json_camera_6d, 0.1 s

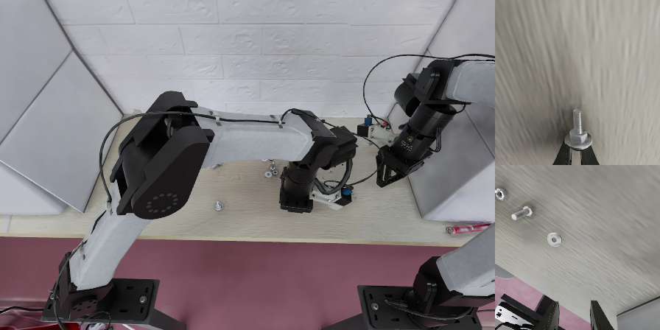R 314 34 586, -13 72 68, 82 -30 48, 28. L 106 99 618, 1 60 80, -15 79 -59, 9. Camera 569, -1 -60 -80
{"right": {"position": [0.314, 0.034, 0.586], "rotation": [-0.552, -0.622, 0.556, 0.823, -0.298, 0.484], "gripper": 0.028}, "left": {"position": [0.106, 0.099, 0.618], "rotation": [0.989, 0.113, -0.094, -0.147, 0.793, -0.591], "gripper": 0.009}}

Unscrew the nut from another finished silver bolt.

{"right": {"position": [0.304, 0.029, 0.584], "rotation": [-0.513, -0.640, 0.572, 0.845, -0.261, 0.467], "gripper": 0.028}, "left": {"position": [0.109, 0.090, 0.605], "rotation": [0.989, 0.096, -0.113, -0.145, 0.801, -0.582], "gripper": 0.000}}
